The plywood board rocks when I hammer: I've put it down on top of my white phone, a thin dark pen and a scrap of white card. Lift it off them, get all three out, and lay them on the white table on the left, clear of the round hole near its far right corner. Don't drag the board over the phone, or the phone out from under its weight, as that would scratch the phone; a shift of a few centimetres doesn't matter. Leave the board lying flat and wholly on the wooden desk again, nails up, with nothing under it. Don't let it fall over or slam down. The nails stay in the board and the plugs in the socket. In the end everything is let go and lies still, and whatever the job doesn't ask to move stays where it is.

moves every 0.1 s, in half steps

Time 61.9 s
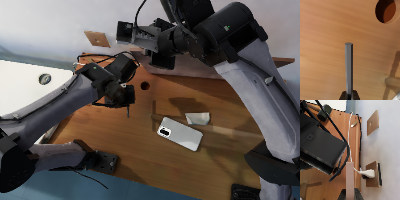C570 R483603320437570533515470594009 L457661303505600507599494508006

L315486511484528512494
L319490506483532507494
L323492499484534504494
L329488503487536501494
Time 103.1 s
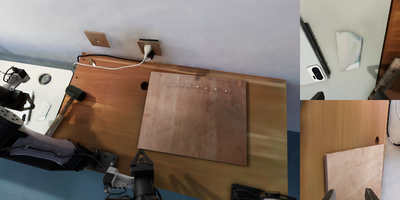C570 R474657256484561578510423563037 L361656300503600499598497480062

done
